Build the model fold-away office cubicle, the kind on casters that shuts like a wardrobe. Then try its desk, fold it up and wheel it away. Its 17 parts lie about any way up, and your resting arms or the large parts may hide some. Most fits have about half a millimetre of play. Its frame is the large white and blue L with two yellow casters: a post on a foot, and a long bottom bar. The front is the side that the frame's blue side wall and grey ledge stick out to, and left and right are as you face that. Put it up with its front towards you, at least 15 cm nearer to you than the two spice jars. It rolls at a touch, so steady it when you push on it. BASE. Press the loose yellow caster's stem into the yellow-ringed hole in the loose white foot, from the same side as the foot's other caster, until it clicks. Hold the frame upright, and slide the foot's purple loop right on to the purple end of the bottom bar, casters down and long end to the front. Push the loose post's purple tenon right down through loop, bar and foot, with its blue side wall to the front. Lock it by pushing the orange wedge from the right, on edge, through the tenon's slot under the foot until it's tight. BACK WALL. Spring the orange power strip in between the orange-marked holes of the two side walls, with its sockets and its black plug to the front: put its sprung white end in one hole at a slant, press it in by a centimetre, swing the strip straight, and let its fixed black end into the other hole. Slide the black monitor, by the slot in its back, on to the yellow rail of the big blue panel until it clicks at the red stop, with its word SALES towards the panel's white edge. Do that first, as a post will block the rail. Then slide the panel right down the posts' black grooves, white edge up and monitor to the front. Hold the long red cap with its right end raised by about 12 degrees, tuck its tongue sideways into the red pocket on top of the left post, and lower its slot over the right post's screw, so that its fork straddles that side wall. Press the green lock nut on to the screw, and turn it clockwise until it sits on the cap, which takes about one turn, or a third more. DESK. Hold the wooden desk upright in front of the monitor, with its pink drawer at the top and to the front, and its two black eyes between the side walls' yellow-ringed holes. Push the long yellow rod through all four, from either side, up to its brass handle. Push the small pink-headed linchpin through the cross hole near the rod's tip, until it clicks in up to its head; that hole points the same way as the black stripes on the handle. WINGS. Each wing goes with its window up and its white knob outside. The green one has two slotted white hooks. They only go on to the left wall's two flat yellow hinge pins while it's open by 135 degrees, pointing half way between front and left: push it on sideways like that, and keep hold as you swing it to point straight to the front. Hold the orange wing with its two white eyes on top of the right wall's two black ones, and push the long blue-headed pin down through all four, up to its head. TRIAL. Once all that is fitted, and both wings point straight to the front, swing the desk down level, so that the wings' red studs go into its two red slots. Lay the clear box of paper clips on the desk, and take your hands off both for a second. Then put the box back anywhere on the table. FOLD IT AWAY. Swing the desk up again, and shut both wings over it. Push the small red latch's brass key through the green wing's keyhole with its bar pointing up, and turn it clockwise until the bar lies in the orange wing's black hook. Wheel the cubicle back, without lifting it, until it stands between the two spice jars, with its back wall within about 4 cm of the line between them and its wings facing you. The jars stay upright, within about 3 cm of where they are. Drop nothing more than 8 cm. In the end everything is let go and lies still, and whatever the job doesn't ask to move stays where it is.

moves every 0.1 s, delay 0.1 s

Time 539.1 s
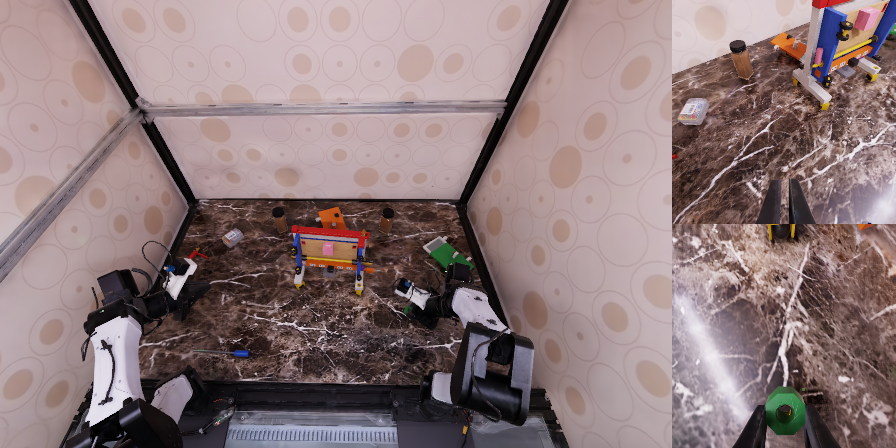C551 R551711337457586526551500586025 L410673336555549568577500437008

R493472509499503499490 L516497517500510500530
R491461513498504498490 L522495525500515500516
R494472507497505499490 L514496521500511501500
R493476503495506499490 L512496522501510501500
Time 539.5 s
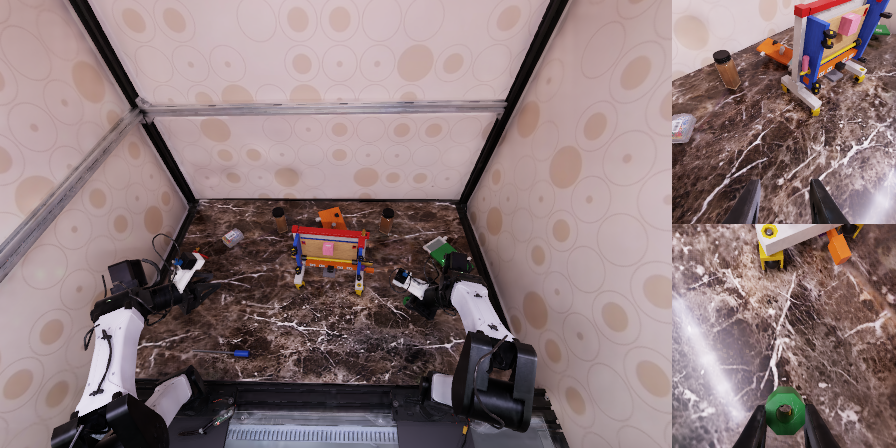C551 R548700342459586529552496585025 L416672342564549559568499427037

R492476502493508499490 L516495522501512502500
R490466509494508498490 L522492526502516502500
R494473508496507499490 L516495520501511502500
R494476507496508499490 L516497519501512502500
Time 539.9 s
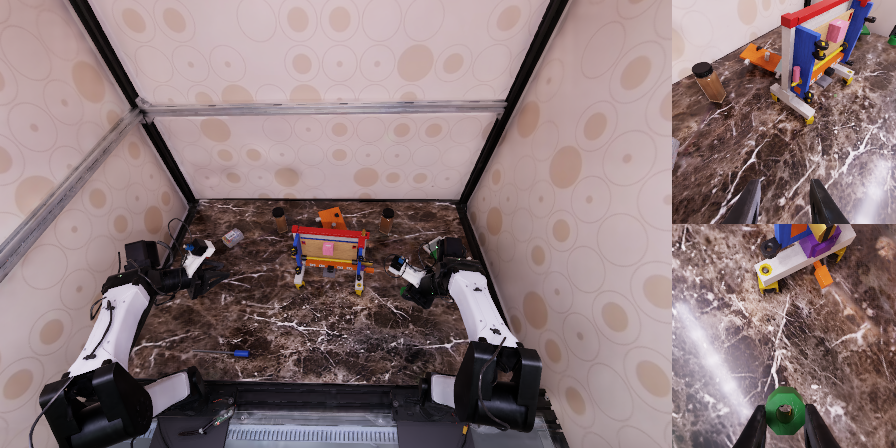C551 R545690345461587529556497583025 L420670349571549550559498419037

R492478506494509499490 L519496520502514502500
R487471512495510498490 L524495526501517501500
R492479511496508499490 L519500516500513501500
R492482511495510499490 L519500514500513501500
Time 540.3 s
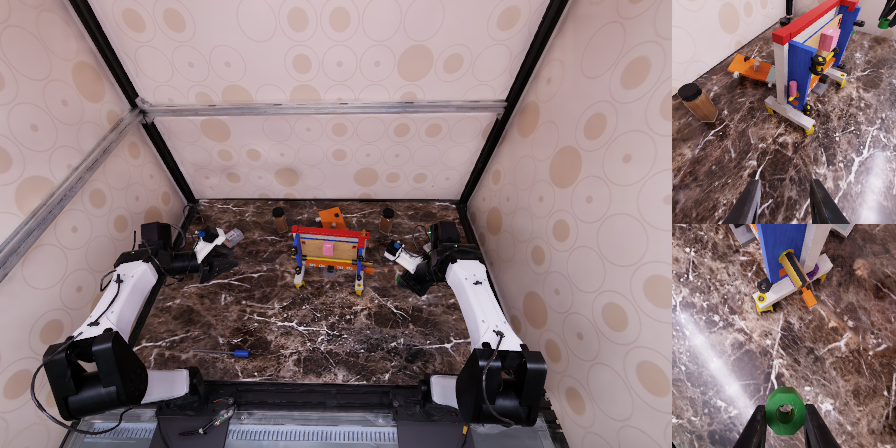C551 R541679349463588530561498580025 L426669357577549541547501412037

R491482512494511499490 L522499515499514501500
R486474518496512498490 L527498522499518500500
R490481515498510499490 L521501514498514500500
R491483514497511499490 L521503511498514500500
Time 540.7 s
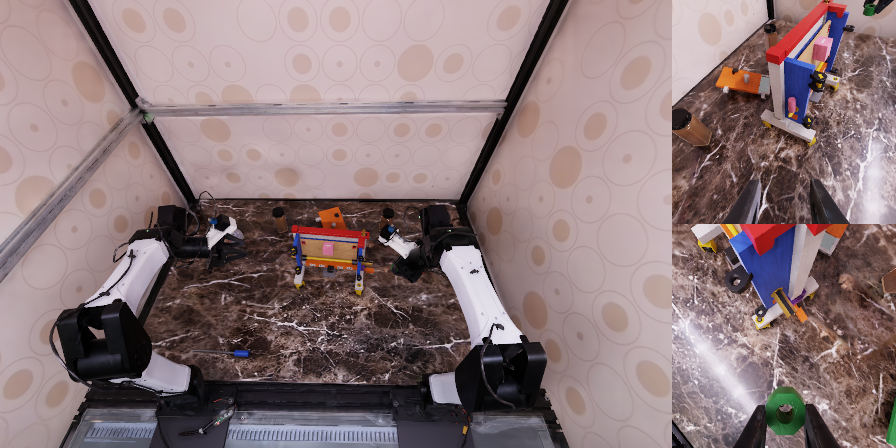C551 R536670353466589532567499575025 L432667365581549531534503406037

R490483516496512498490 L523501511498515500500
R485475522498513498490 L528499519498518500500
R489483518499511499490 L522503512497514500500
R490485517498512499490 L522506508496515500500
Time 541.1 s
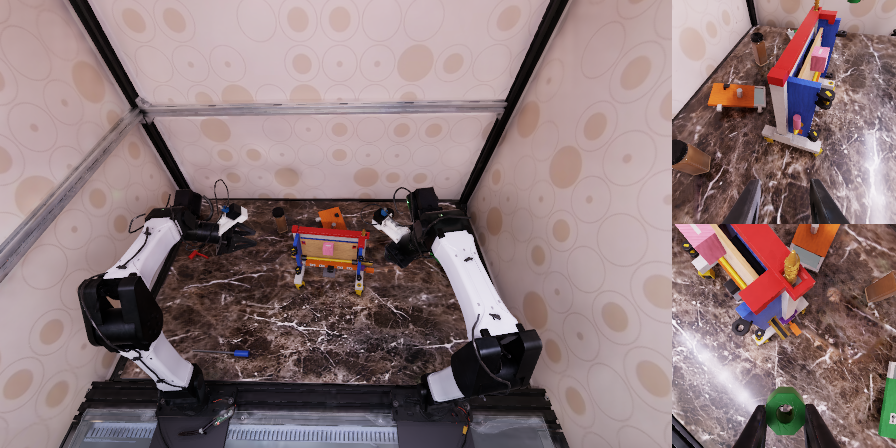C551 R530662358469589534573499569025 L438665373585549521521505402037

R488485519497514499490 L524506507495516500500
R483479525499514499490 L529504514496519500500
R480479527500516500490 L535509512495520500500
R482484526500517500490 L535512506494519500500
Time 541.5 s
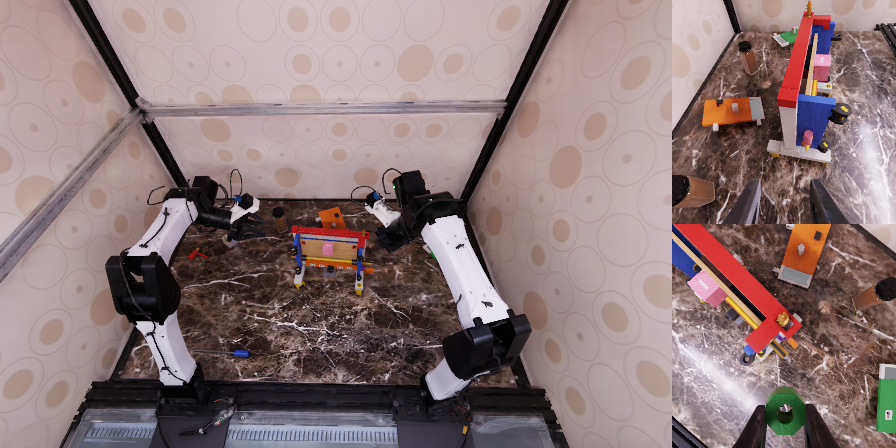C551 R524654364473589537580499561025 L445665381586550508505507400037

R484489524499516500490 L533512501493517500500
R491498517499512499490 L522510494492512500500
R494505516499511499490 L512508490492507500500
R494509516500510500490 L505507487492503500500
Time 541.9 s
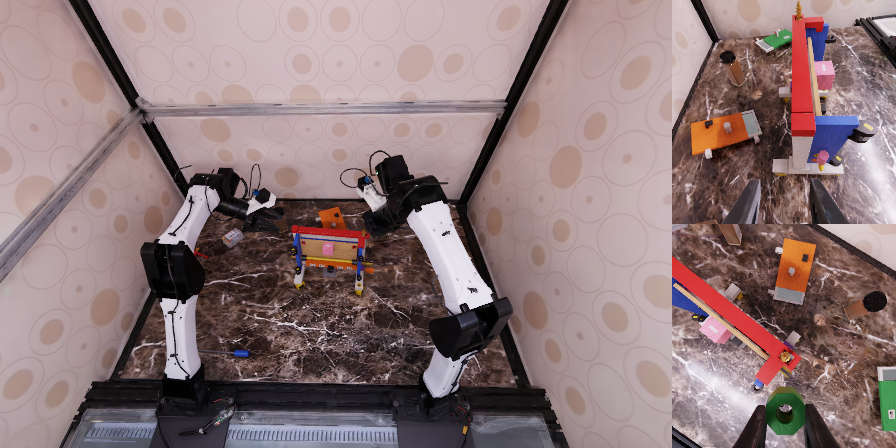C551 R519650368476589540586500551025 L452666384586550497492506401037

R491509520502510501490 L503506489493502500500
R490508521503509501490 L504506491494502500500
R491506522504507501490 L504506491494502500500
R494508521504506501490 L503506493495502500500
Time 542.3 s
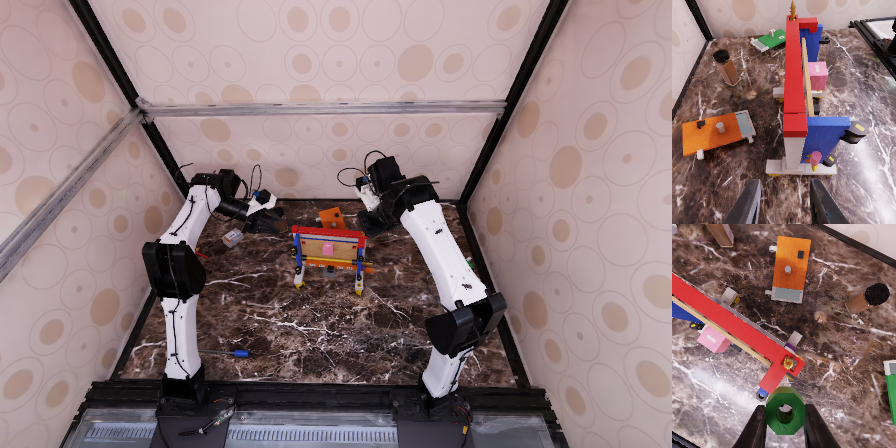C551 R517651370478589540589502545025 L452666382586550495492504400037

R495509519504504501490 L503506496497501500500
R496511518504504500490 L503506498
R496515516503503500490 L502505500
R497512514503502500490 L501502501
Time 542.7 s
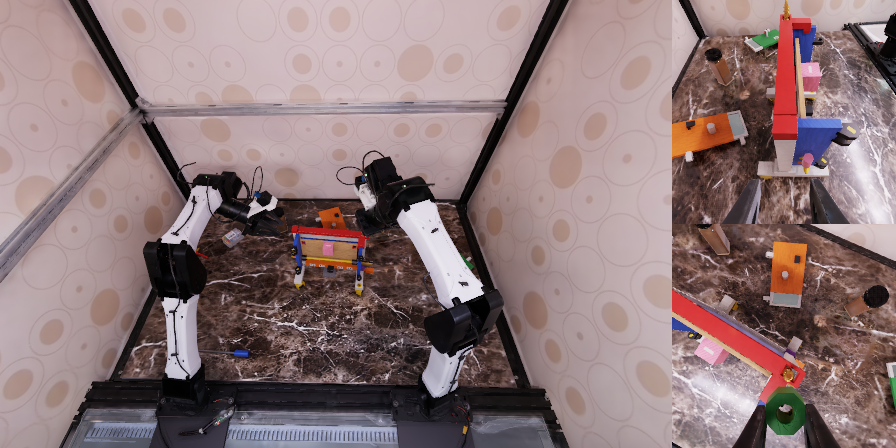C551 R516653372479588542591502542025 L453668380586550492490500400037

R498508513503502500490 L500501502
R498503512504501500490 L499501502
R499503511504501500490 L499501502
R499503511503501499490
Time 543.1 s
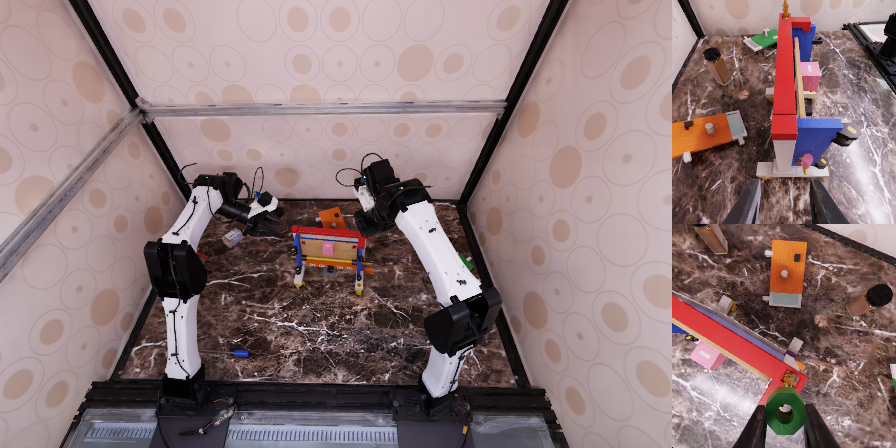C551 R515654373478588542591502542025 L453668381586550492490501400037

R499504510503501499490
R499503509
R499503507
R499503504
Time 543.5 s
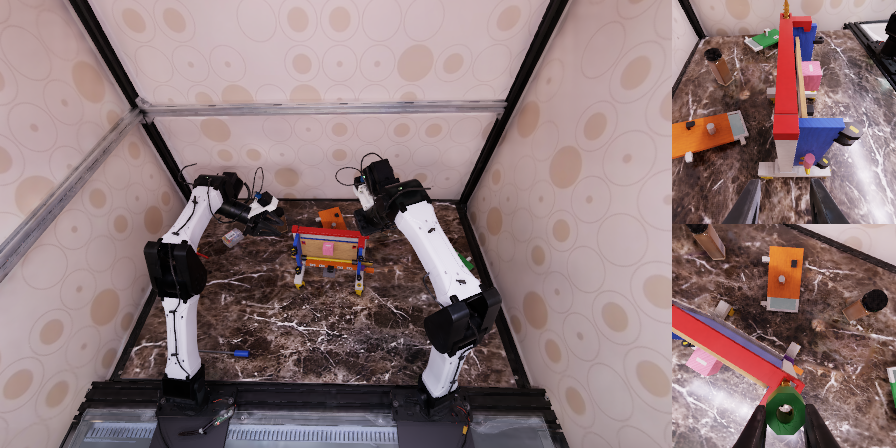C551 R515654375479587545591501541025 L453668381586550492490502400037

R499503502
R499504501
R500504500
R500503499
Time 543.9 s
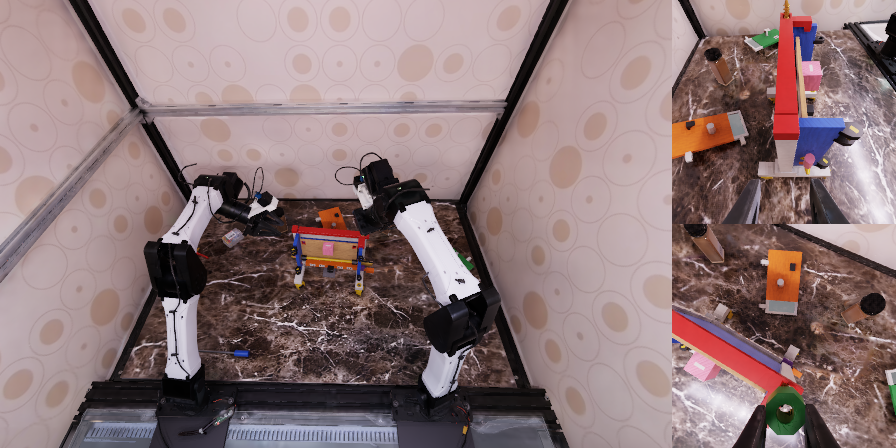C551 R515655375480587545591500541025 L453668381586550492490501400037

hold
hold
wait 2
L508504499499501500500
L514508498
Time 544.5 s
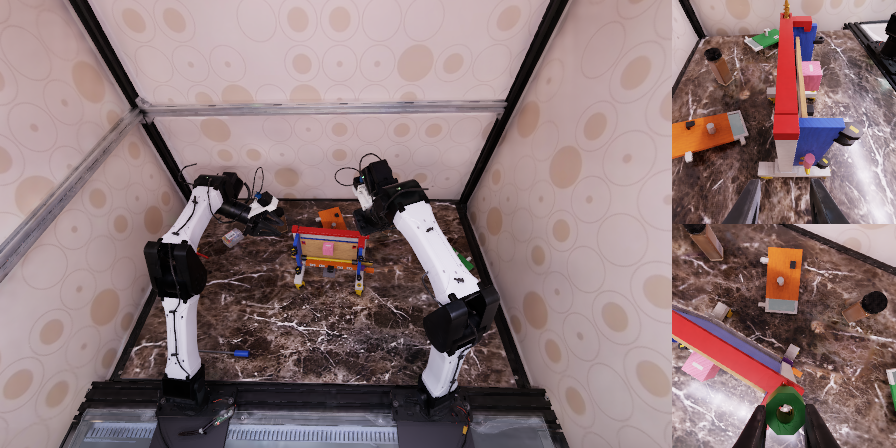C551 R515655375480587544591500541025 L454668381586550492491501400037

L515508499
L517506499
L515500501
L512498501503500500500
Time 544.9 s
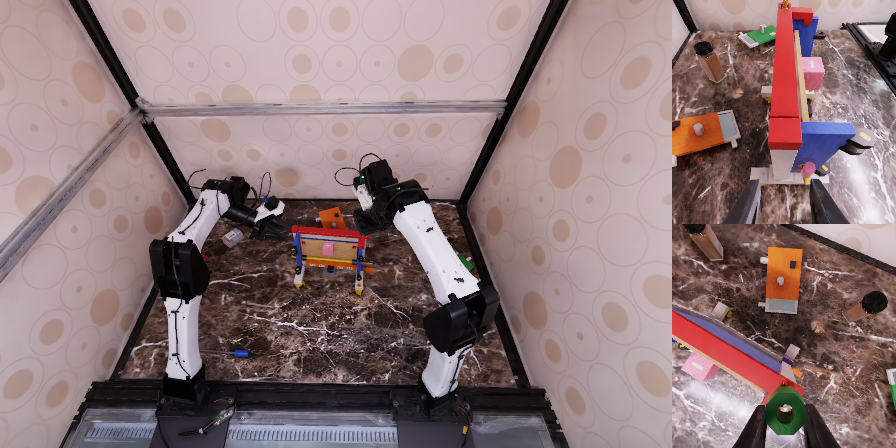C551 R515655375480587544591500541025 L458674380586550489490496401037

L511494500504500500500
L510491500505500499500
L510492499505500499500
L510490499506500499500
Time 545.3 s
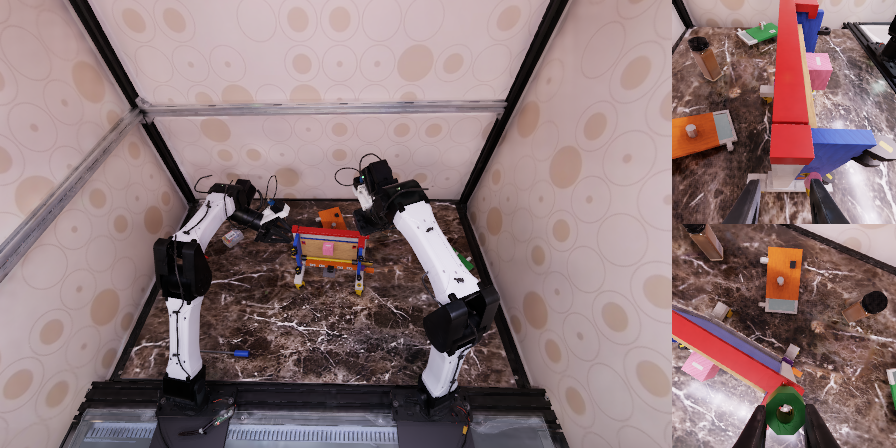C551 R515655375480587544591500541025 L461677380586550489490494401037

L509487499506500499500
L507485500506500499500
L504485500506500500500
L502485500506500500500
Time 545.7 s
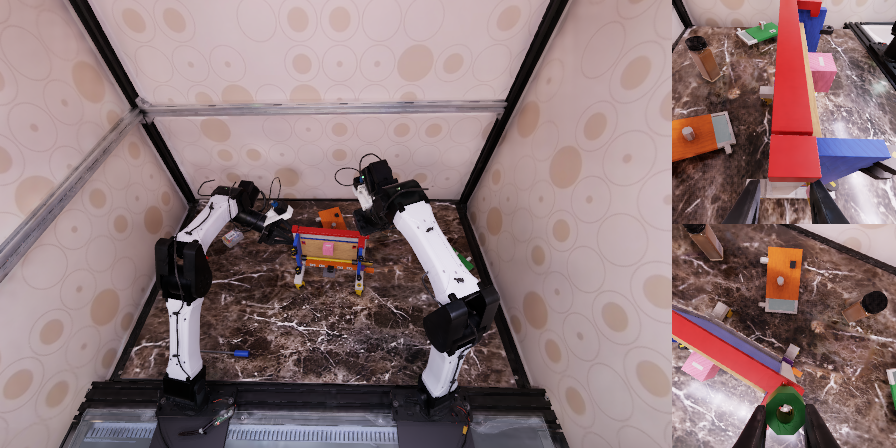C551 R515655375480587544591500541025 L462678380586550489490495401037

L502485499505500500500
L502485498505501500500
L502485498505501500500
L502487498505501500500
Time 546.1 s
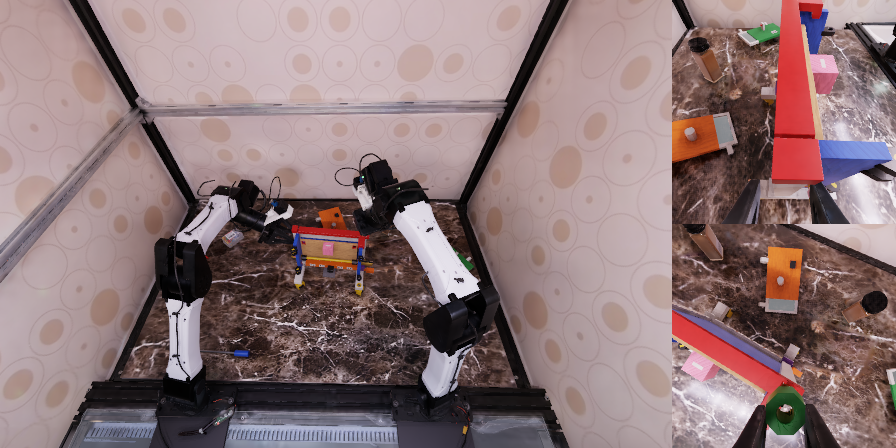C551 R515655375480587544591500541025 L463676380586550490490496401037

L501490499504500500500
L500496500
hold
L499505501
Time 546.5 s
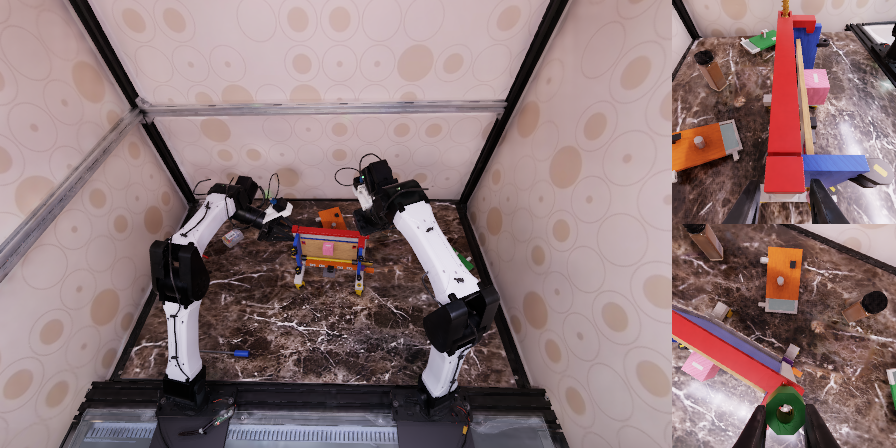C551 R515655375480587544591500541025 L463672380587549492490501401037

L499506501
L499505501
L499505501
L499505501
L500505501
L500504501
L500503501
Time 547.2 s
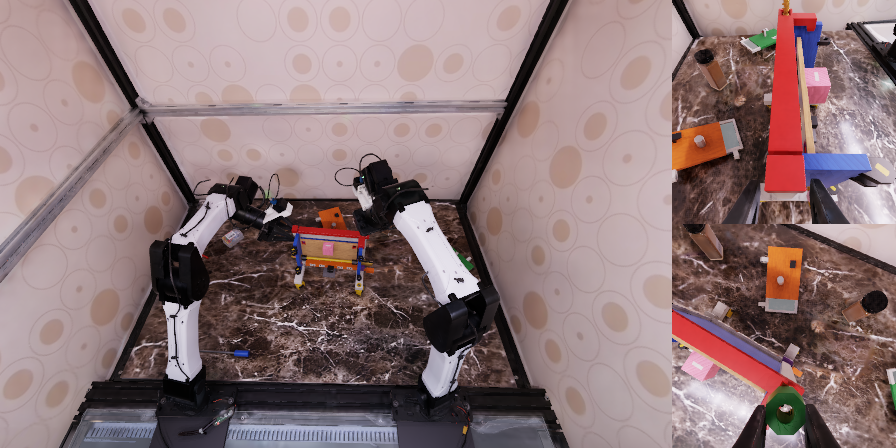C551 R515656375480587544591500541025 L463673380586550492490501400037

L500503500
L500503500
L500503500
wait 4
L500501500499500500463
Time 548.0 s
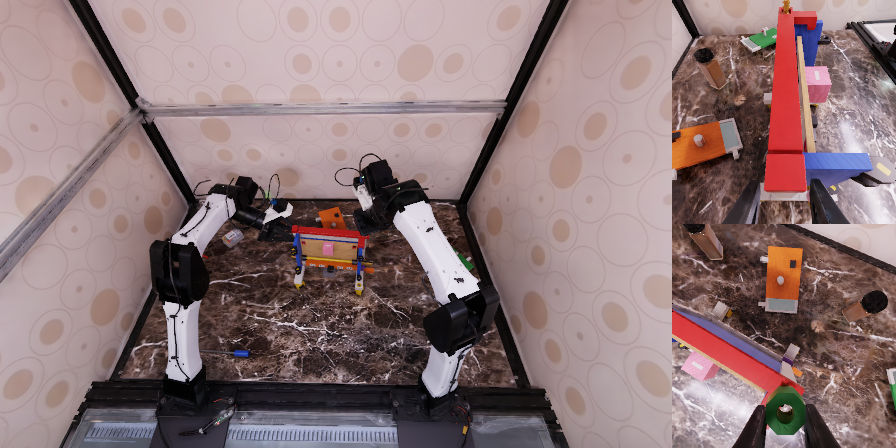C551 R515656375480587544591500541025 L463673380586550492490501400037

L500501500499500500463
L500501500499500500481
L500501500499500500481
L500501501499500500481
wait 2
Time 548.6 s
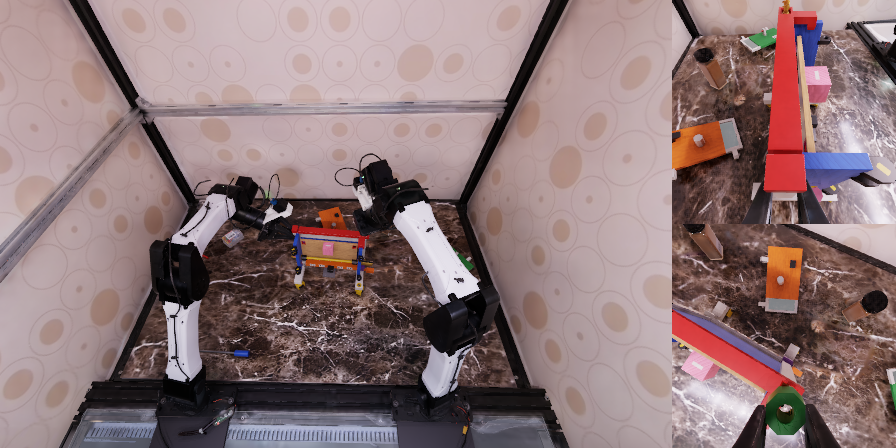C551 R515656375480587544591500541025 L463673380586550492490501400020

hold
hold
hold
hold
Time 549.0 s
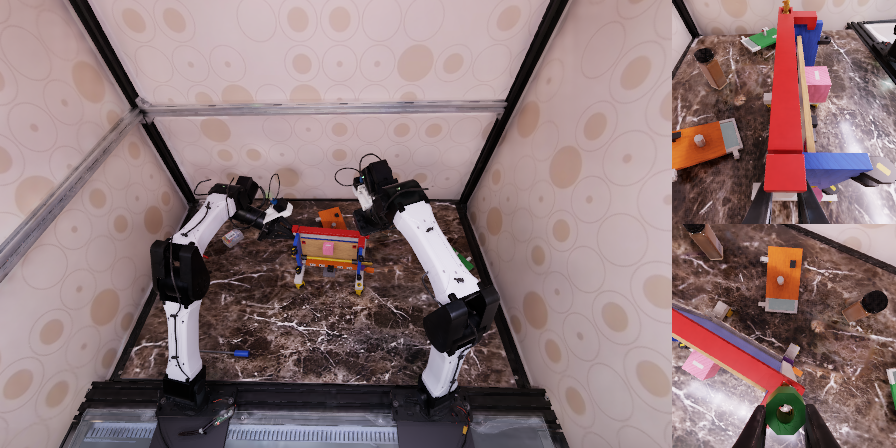C551 R515656375480587544591500541025 L463673380586550492490501400020

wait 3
R500502501
R499505501
R499507501
R499507502
R498505504503500501490
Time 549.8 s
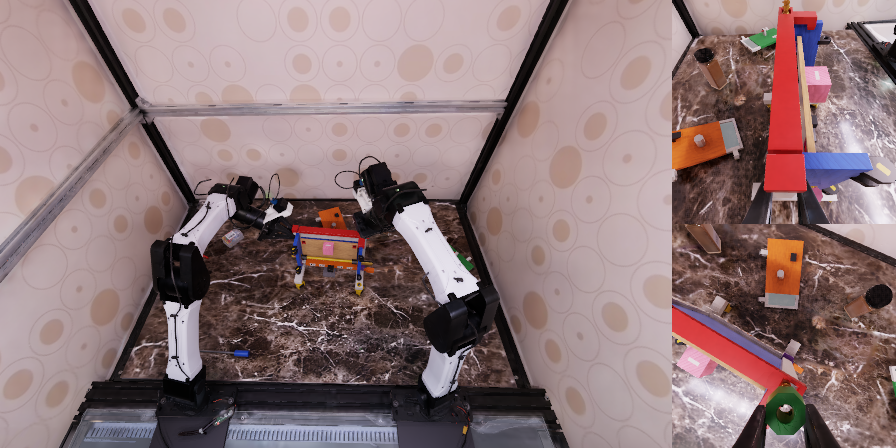C551 R515658374480588543591500541025 L463673380586550492490501400020

R498505503
R498506503
R499506502
R499508502
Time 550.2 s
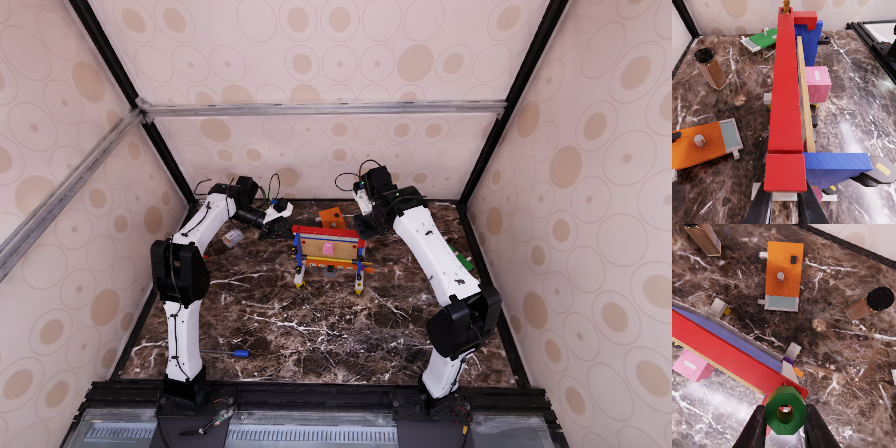C551 R515659375479587545591500541025 L463673380586550492490501400020

R499510502
R499510502
R499510502
R499510502
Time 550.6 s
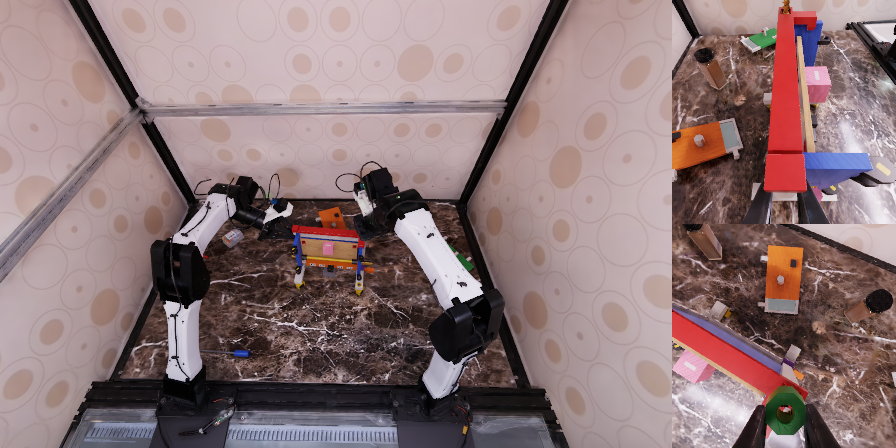C551 R515659375479586546591500541025 L463673380586550492490500400020

R499510502
R499510501
R500509501
R500507500
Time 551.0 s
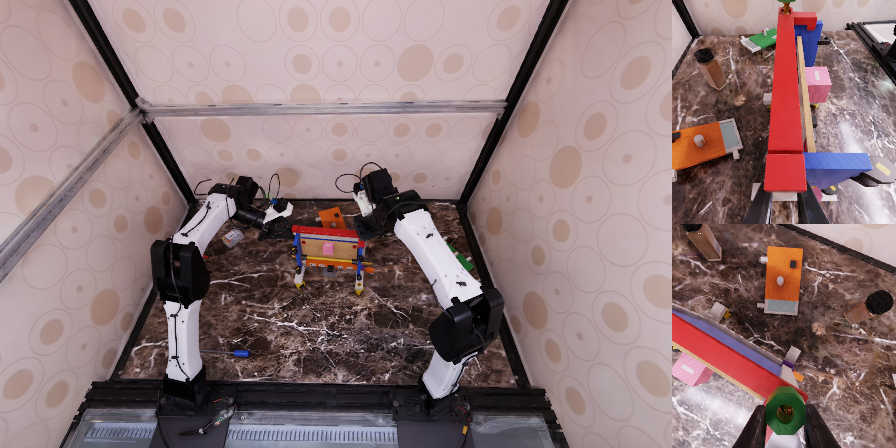C551 R515661375479586546591500541025 L463673380586550492490500400020

R500505500
R500503500
R500503500
R500503500
R500500500500500500490
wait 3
R500500500500500500526
R500500500500500500526
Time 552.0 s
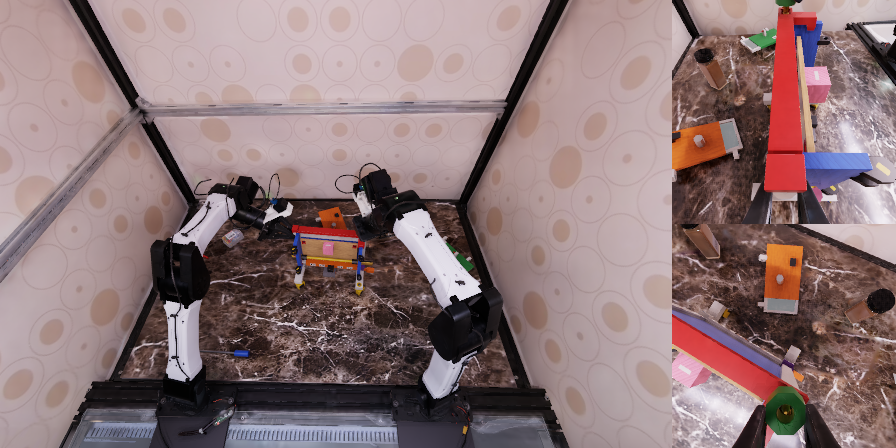C551 R515661375479586546591500541028 L463673380586550492490500400020

R500500500500500500522
R500495501
R500491501503500501500
R499491501503500501500
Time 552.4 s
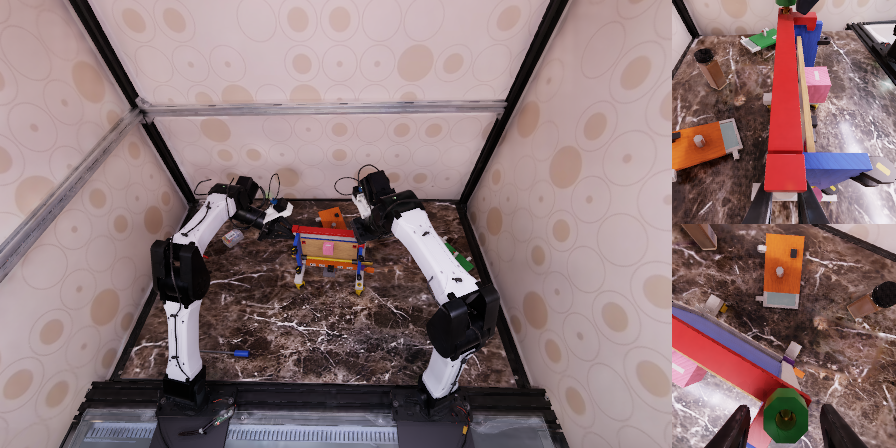C551 R515663375480588543591500541049 L463673380586550492490500400020

R499492501503500501500
R499492501503500502500
R500492502500500500500
R500493502496500498500
R500494503493501497500
R500503503489501495500
R501513498484501493500
R503515495483500492500
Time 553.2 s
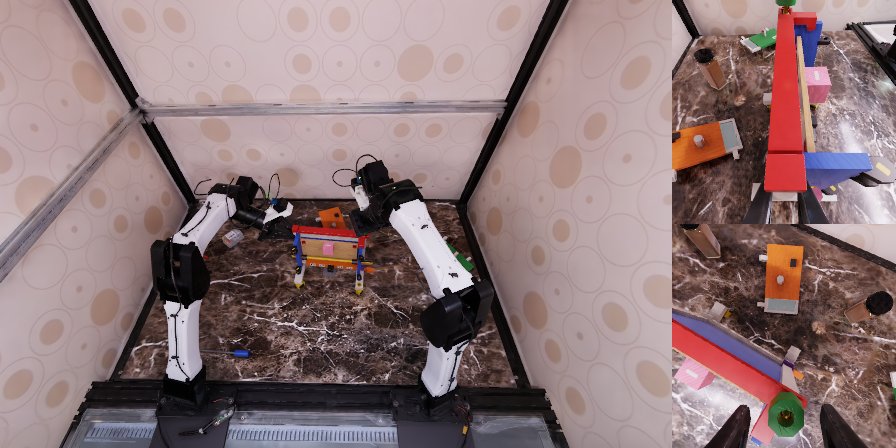C551 R514659378482590540591500541049 L463673380586550492490500400020

R504513494483500492500
R504511492483500492500
R505510491490479487500
R506512489495457481500
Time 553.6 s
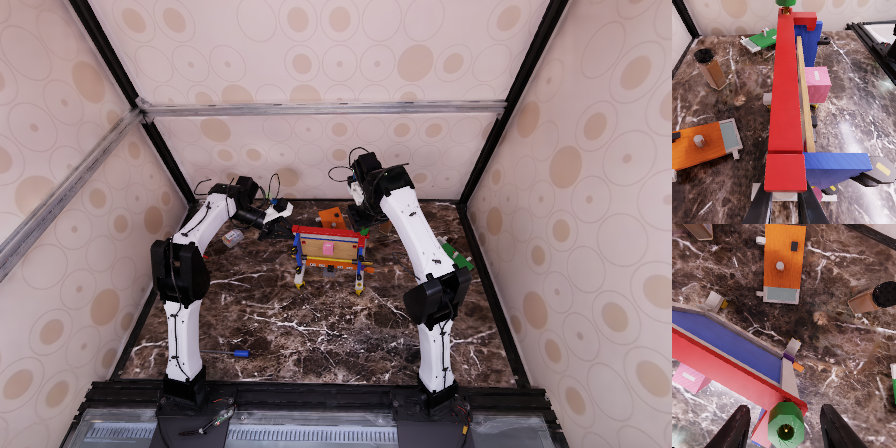C551 R513659380486594531590499543049 L463673380586550492490500400020

R506512487499439477500
R504509493503429476500
R503507497505424476500
R502508498506421476500
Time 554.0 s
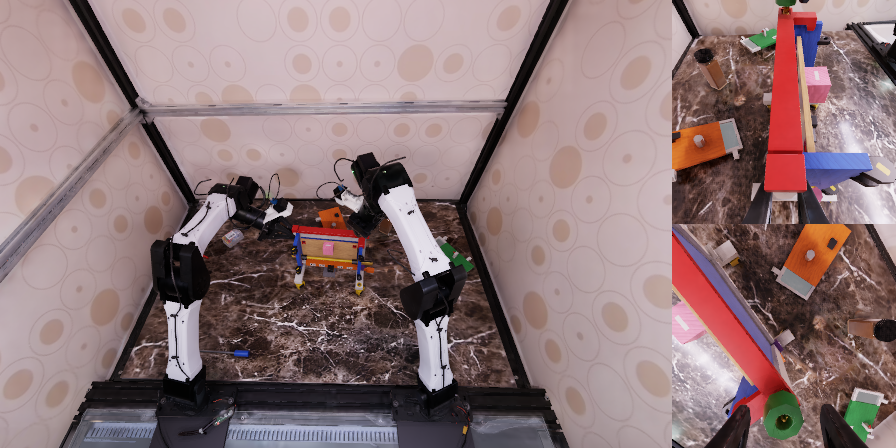C551 R514660377488596527549482586049 L463673380586550492490500400020

R501508499506419476500
R501509499506419476500
R501509499506419476500
R501509499506419476500
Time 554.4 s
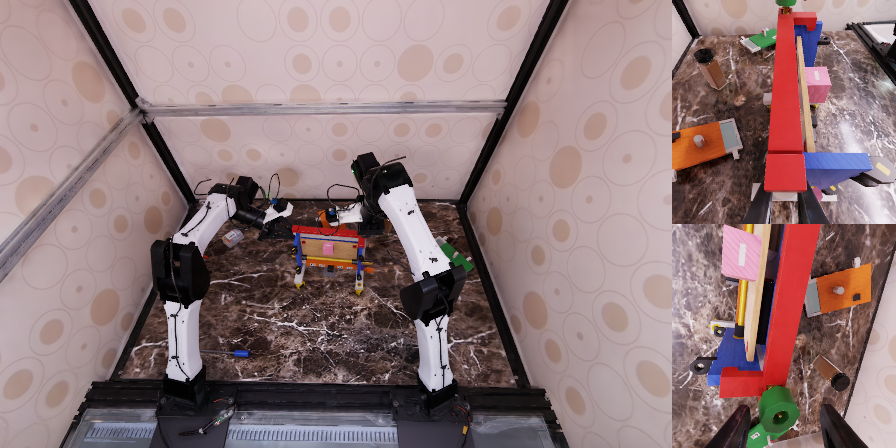C551 R515660377488596527473471592049 L463673380586550492490500400020

R501509499503440482500
R501509499501462488500
R501509499499480493500
R501509499497489495500
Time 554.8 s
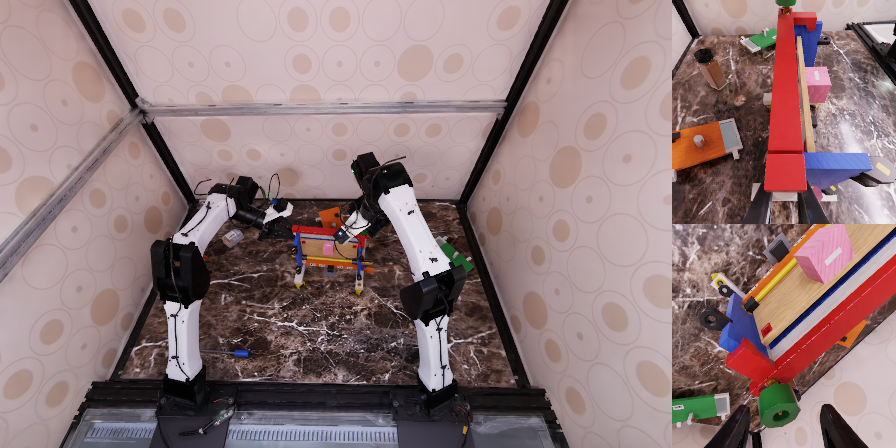C551 R515660377488596527431473567049 L463673380586550492490500400020

R501509498497494496500
R501509498496496497500
R501508498496498498500
R501507498497499498500
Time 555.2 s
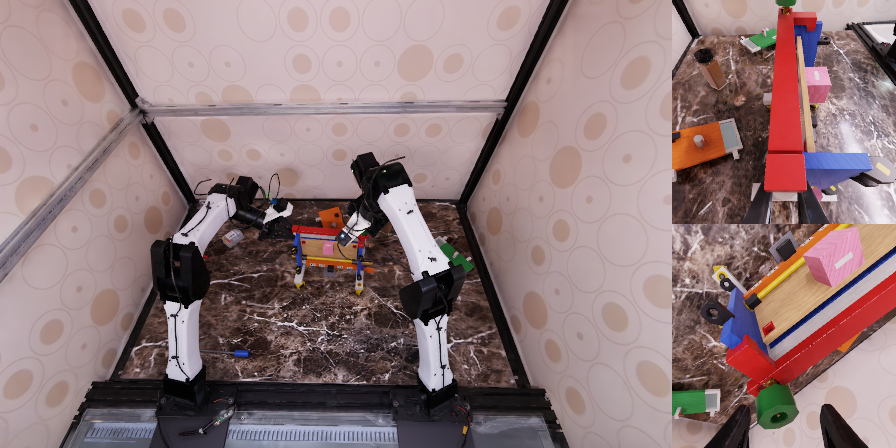C551 R514661377489596526427474564049 L463673380586550492490500400020

R501503498
R501499498
R501499498
hold
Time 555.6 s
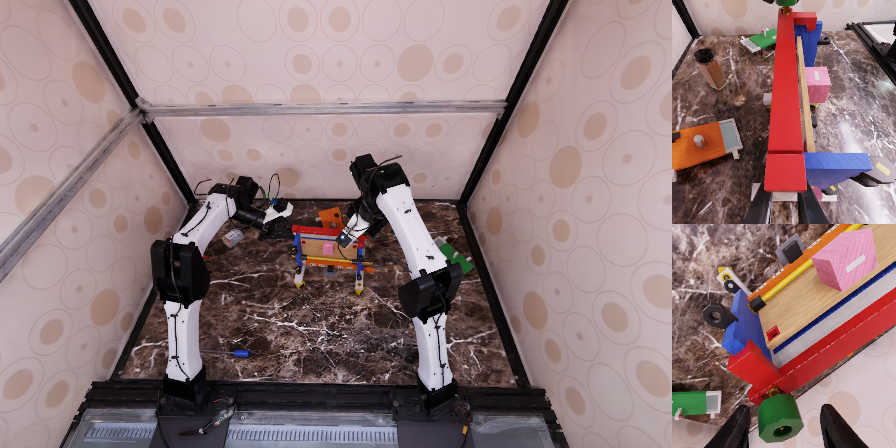C551 R515662377490597524426476564049 L463673380586550492490500400020

hold
R500499499500501500495
R500499499500501500495
R500499499500500500494
R500499499500500501494
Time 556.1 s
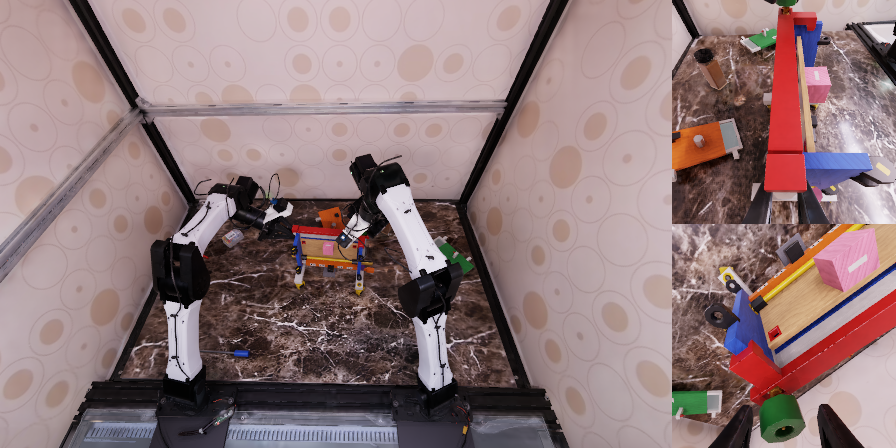C551 R515662377490597524426477564044 L463673380586550492490500400020

R500499500500501501494
R500499500500500501494
R500499500500500501494
R500499500500500501494
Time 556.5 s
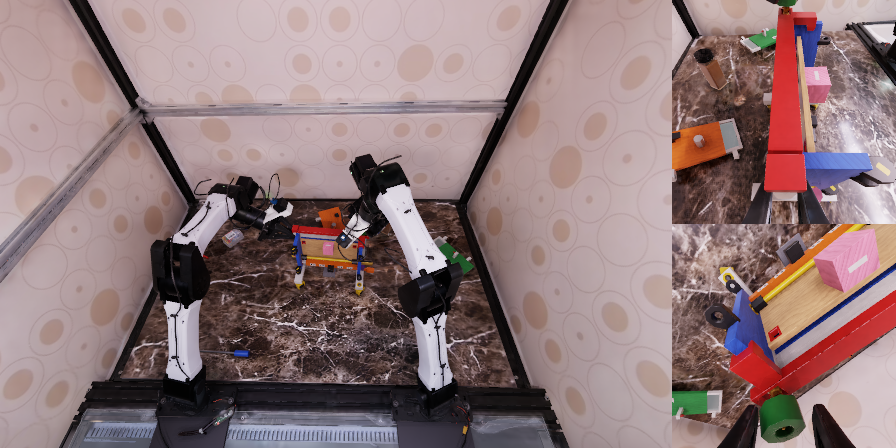C551 R515662377490597524426477564036 L463673380586550492490500400020

R500499500500500501494
R500499500501500501494
R500499501501500501494
R500499501501500501494
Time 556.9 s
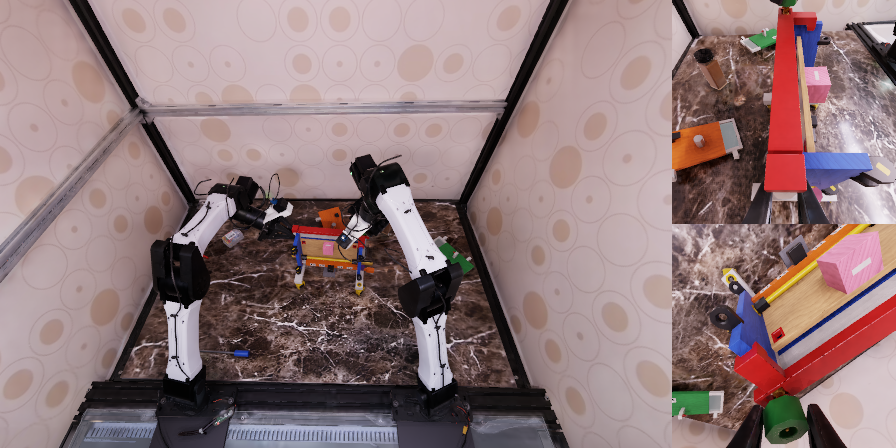C551 R515663376490597523426477564030 L463673380586550492490500400020

R499499500500500500495
R499499500500500500495
R499499500500500500507
hold
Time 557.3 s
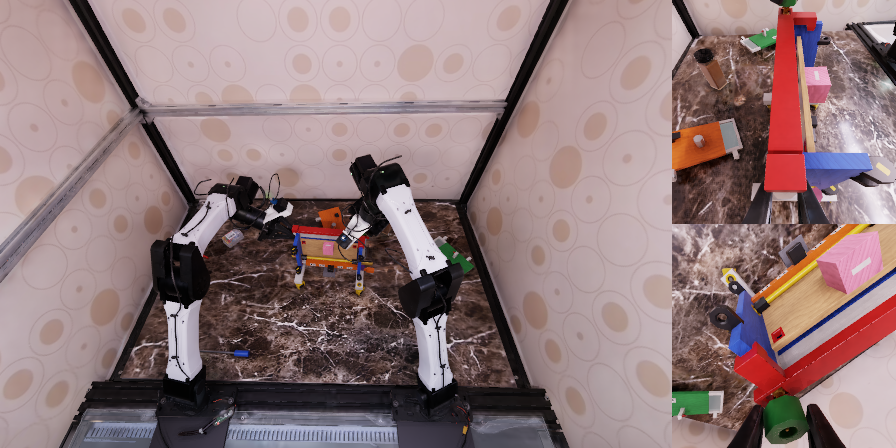C551 R515663376490597523426477564030 L463673380586550492490500400020

hold
R500498501
hold
hold
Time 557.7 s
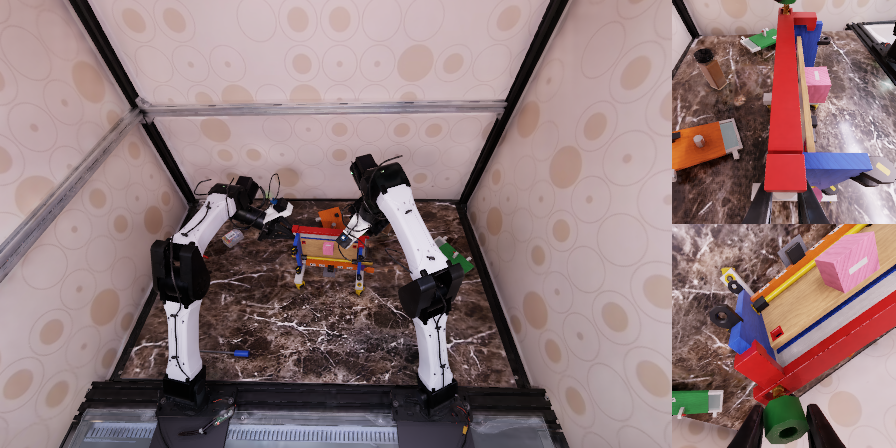C551 R515661376490596525426476563030 L463673380586550492490500400020

R500504501
R500504501
R500504501
R500504501
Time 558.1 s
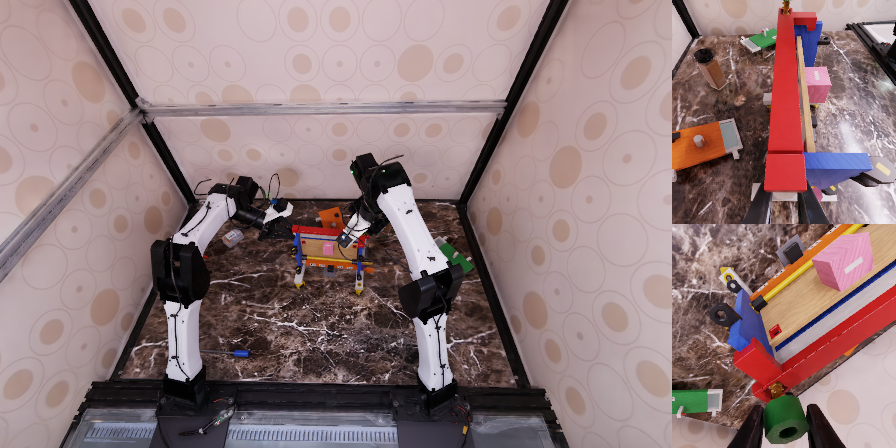C551 R515661376490596525426476563030 L463673380586550492490500400020

R500504501
R500504501
R500504500
R500503500
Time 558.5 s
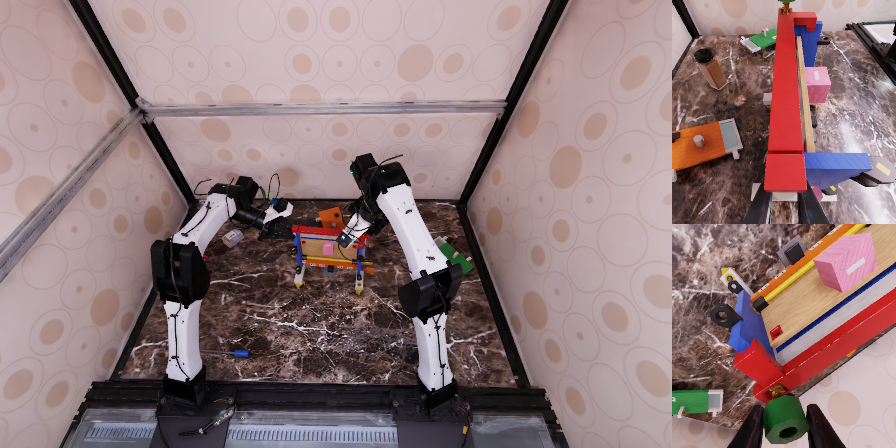C551 R515662376490597524426477564030 L463673380586550492490500400020

hold
R500501500498519505500
R500502501496537510500
R500502501495552514500
